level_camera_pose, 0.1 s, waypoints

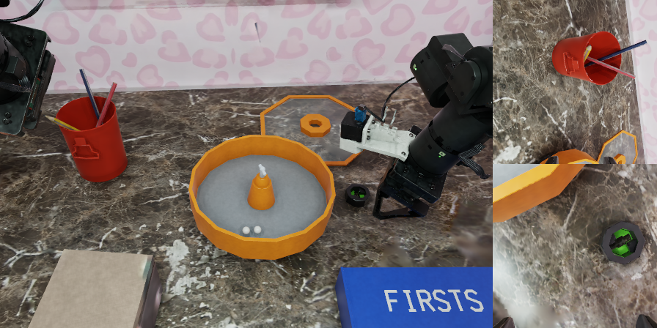R 208 458 410, -28 95 17, 48 -2 88, 77. L -237 279 384, -13 78 61, 19 -58 79, 27. Camera 543, 0 70 71, 100 0 0
R552615353472595517548498588077 L441570346487578561519442579027

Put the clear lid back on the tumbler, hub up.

R548614374467590527557496582078 L441570346487578561519441579029
